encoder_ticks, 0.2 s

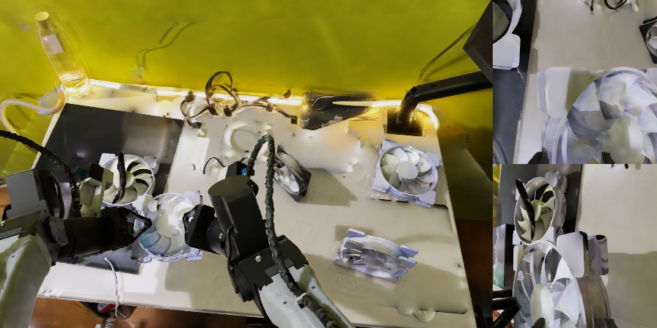R joints 51 108 72 -7 -15 45, 286 200 115, 25 71 -66, 31 -70 -64, 38. L joints 43 69 37 -40 41 5, 242 296 97, 62 -32 -71, 31 -74 60, 38. Camera 71 11 754, 48 21 -85, 41 -91 0
2625,3274,2863,1967,1880,2564,38,2541,2836,2469,1596,2519,2100,38

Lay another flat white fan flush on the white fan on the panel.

2652,3337,2975,1928,1866,2588,38,2582,2929,2561,1521,2593,2190,38
